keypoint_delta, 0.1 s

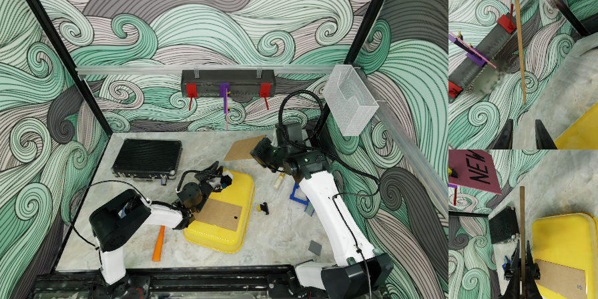R 101 582 469, -47 63 62, 66 72 -22, 3. L -25 712 508, 45 -7 89, 60 76 -24, 21. Camera 908, 0 77 64, 100 0 0

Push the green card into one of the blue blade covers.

R499496501503500502497494504 L462483470479528510459529517
